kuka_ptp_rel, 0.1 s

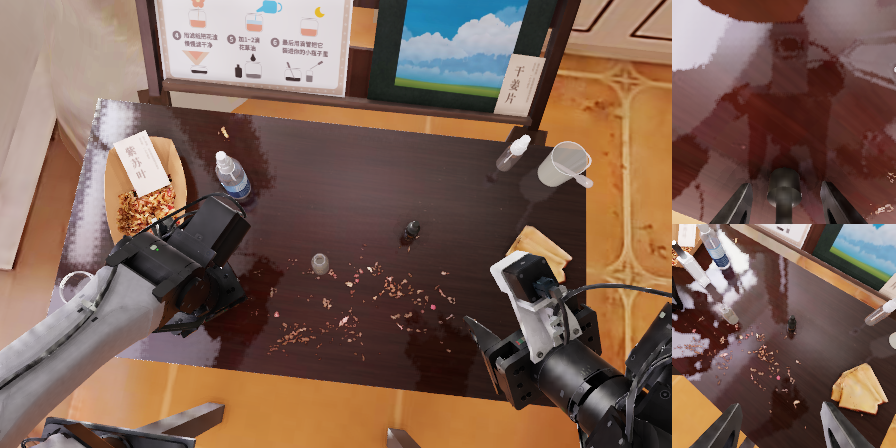R joints -22 60 59 -64 -36 -52, 247 -216 207, 53 44 -72, 62 -78 -2, 59. L joints -24 91 51 -50 1 -64, 229 131 18, -1 1 -100, 64 -77 -1, 50. Camera 179 -53 760, 24 3 -97, 14 -99 0

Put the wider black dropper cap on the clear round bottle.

R: GRIP(60.3)
L: PTP_REL {A1 0.13, A2 -0.11, A3 -0.11, A4 0.04, A5 0.05, A6 0.03}
L: GRIP(49.9)
